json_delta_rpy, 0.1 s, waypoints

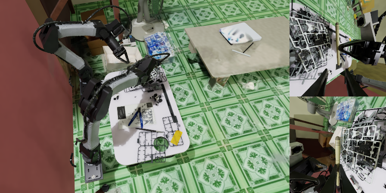R 326 153 415, 3 82 -57, 29 -56 -78, 8. L 266 195 432, 48 -66 -58, 3 -65 76, 41. Camera 199 -537 1223, 12 52 -85, 98 -22 0

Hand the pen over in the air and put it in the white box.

{"right": {"position": {"x": 10.4, "y": 4.7, "z": 4.6}, "rotation": {"roll": 1.4, "pitch": -2.3, "yaw": -2.1}, "grip": 0.03}, "left": {"position": {"x": 2.8, "y": -3.2, "z": -3.6}, "rotation": {"roll": -1.2, "pitch": 0.0, "yaw": -0.1}, "grip": 0.45}}
